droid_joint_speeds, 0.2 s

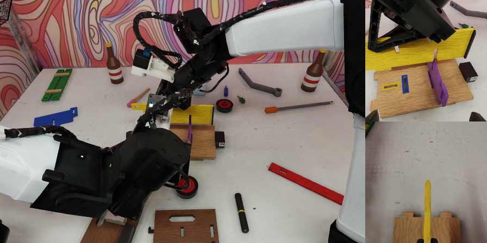R joints 36 107 82 -32 -34 -40, 320 40 137, 5 71 -70, 100 -7 0, 5. L joints -78 83 39 4 -55 -33, 204 5 137, 89 -26 -38, -28 -96 -1, 77. Camera -127 -34 495, 74 2 -68, 0 -100 -3

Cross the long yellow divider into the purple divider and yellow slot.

[0.00, 0.04, -0.13, 0.16, 0.00, 0.00, 1.00, 0.00, 0.00, 0.00, 0.00, 0.00, 0.00, 0.18]
